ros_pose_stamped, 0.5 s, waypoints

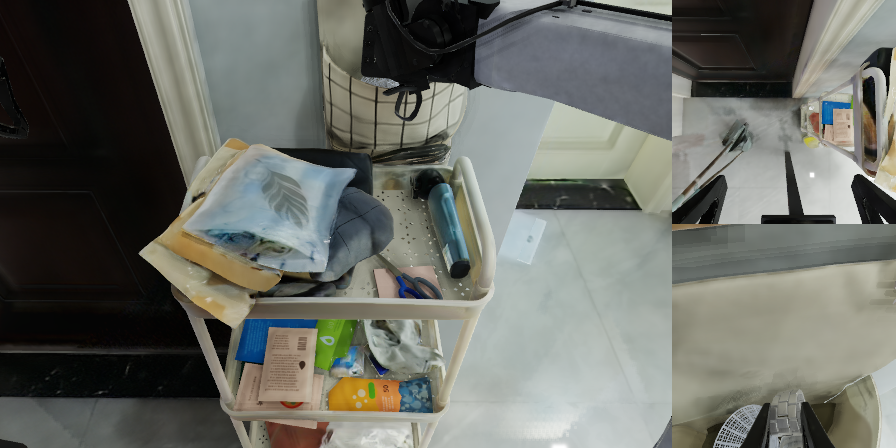R 471 -95 199, 89 -16 -43, -17 -99 1, 23. L 269 333 221, 46 -2 -89, 1 -100 2, 95. Camera -83 -7 470, 69 1 -73, 1 -100 0
right_pose: {position: {x: 0.4706, y: -0.0949, z: 0.1989}, orientation: {x: 0.842, y: -0.071, z: 0.533, w: 0.050}}
right_gripper: {position: 0.0235}
left_pose: {position: {x: 0.2689, y: 0.3325, z: 0.2209}, orientation: {x: 0.971, y: 0.007, z: 0.238, w: 0.010}}
left_gripper: {position: 0.0946}

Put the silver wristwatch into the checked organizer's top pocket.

right_pose: {position: {x: 0.4674, y: -0.0985, z: 0.1956}, orientation: {x: 0.835, y: -0.074, z: 0.545, w: 0.037}}
right_gripper: {position: 0.0131}
left_pose: {position: {x: 0.2688, y: 0.3325, z: 0.2208}, orientation: {x: 0.971, y: 0.007, z: 0.238, w: 0.010}}
